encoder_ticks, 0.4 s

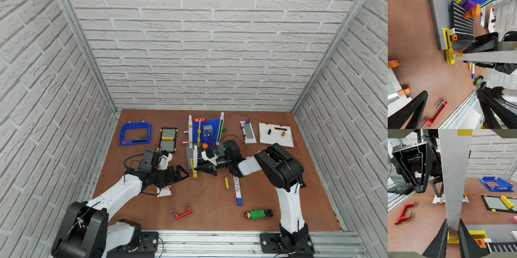R joints 31 124 54 46 -65 -22, 299 53 82, -13 98 -17, 99 13 0, 16. L joints -17 71 32 -19 35 -33, 235 130 99, 26 -68 -69, -2 -72 70, 88. Camera -121 68 897, 62 0 -78, 1 -100 1
2406,3461,2662,2577,1310,1801,16,1854,2857,2414,1835,2441,1677,88

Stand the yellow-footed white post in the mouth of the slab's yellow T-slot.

2404,3466,2668,2571,1311,1794,0,1854,2857,2414,1835,2441,1677,88
